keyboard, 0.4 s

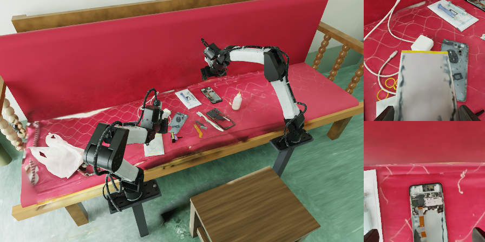R 164 802 1202, -19 85 48, 94 0 35, 91. L -109 811 840, 14 52 84, 99 0 -16, 64. Camera 925, 0 69 72, 100 0 0

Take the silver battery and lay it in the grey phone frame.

R> d6 r1 s26 k5 e9 l1 L> d38 r8 w36 e4 x41
